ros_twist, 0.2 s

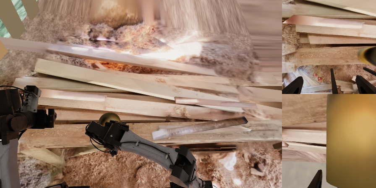R 290 49 175, 64 -13 -76, 18 98 -1, 26. L 279 341 315, 49 -1 -87, -2 -100 0, 92. Camera 8 5 979, 48 -7 -88, -4 -100 6

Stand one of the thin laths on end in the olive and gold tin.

right_twist: {linear: {x: -0.020, y: -0.009, z: 0.078}, angular: {x: 0.04, y: 0.01, z: -0.04}}
right_gripper: {position: 0.026}
left_twist: {linear: {x: 0.000, y: 0.000, z: 0.000}, angular: {x: 0.00, y: 0.00, z: 0.00}}
left_gripper: {position: 0.092}
